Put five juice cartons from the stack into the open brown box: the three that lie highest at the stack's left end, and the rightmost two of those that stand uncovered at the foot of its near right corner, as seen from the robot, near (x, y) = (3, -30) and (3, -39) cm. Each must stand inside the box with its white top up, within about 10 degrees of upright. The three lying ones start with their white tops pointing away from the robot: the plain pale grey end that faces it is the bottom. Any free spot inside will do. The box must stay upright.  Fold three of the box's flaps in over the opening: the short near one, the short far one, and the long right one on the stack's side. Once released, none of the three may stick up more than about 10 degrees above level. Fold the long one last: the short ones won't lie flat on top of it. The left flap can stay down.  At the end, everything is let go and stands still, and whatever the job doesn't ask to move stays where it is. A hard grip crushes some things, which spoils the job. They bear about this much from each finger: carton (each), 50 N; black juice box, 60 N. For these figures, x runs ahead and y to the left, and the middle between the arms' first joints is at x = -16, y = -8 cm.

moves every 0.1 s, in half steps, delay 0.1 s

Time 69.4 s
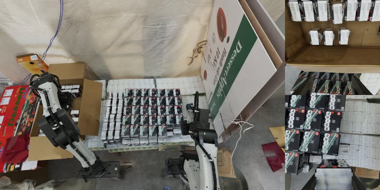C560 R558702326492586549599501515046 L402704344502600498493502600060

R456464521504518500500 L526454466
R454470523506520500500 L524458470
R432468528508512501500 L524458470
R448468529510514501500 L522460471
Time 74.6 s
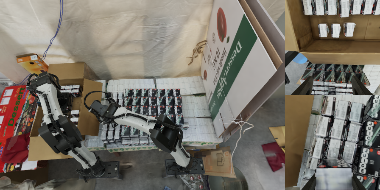C560 R462710344489586550597499523046 L406696339501600499493501600060

hold
hold
R502500500498502500522
R502500500498500500522
R506500498498500500514
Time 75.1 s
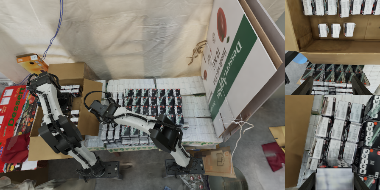C560 R462710344489586551597499523067 L406696339501600499493501600060

R510500497
R517476479
R527452462
R529450462
R545432457500500502500
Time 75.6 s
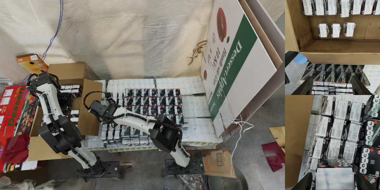C560 R463709342490586550597498522067 L406696339501600499493501600060

R561422456500502502500
R567430460
R581446461500504500500
R595466462
